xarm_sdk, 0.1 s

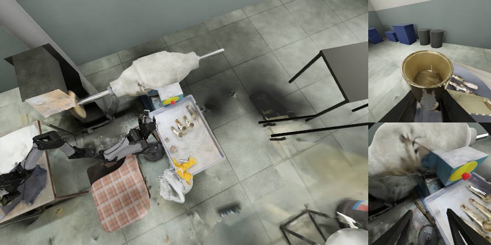R 183 -325 148, 87 -8 -48, -12 -99 -5, 69. L -311 555 163, -76 59 -28, 62 78 -5, 38. Camera -254 -538 1336, 30 -3 -95, -7 -100 1
right.set_servo_cartesian([182.8, -324.5, 148.3, -173.9, -61.0, -12.4])
right.set_gripper_position(638)
left.set_servo_cartesian([-310.5, 555.4, 163.4, -170.5, -73.8, 132.3])
left.set_gripper_position(355)

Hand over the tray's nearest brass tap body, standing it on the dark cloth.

right.set_servo_cartesian([178.7, -332.6, 142.1, -171.4, -61.8, -15.8])
right.set_gripper_position(647)
left.set_servo_cartesian([-303.3, 572.2, 197.7, -173.3, -79.6, 131.9])
left.set_gripper_position(0)
